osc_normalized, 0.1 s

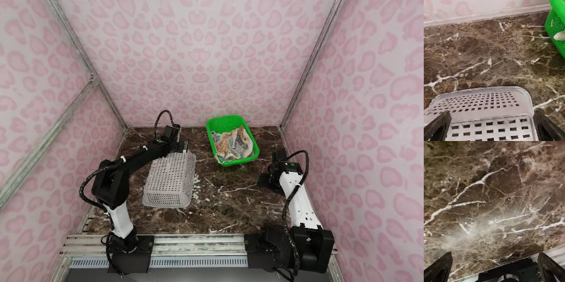R 200 -340 140, 12 -6 -99, -39 -92 1, 96. L 473 132 137, 64 -9 -76, -16 -99 -2, 96. Camera -120 -61 904, 63 0 -78, -1 -100 0

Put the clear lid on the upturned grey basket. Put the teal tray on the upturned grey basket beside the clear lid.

[-0.026, -0.036, -0.017, 0.008, 0.010, -0.073, -1.00, -0.084, -0.028, 0.012, -0.001, -0.006, -0.042, -0.99]
